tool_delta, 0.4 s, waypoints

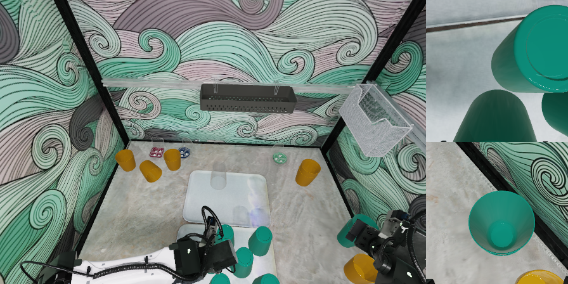R 492 640 216, 42 69 59, 79 3 -61, 92. L -6 732 197, 16 89 43, 97 -7 -23, 64. Camera 852, 1 72 69, 100 -1 0

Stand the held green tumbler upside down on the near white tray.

R501503513496502499501 L493486505508500502460
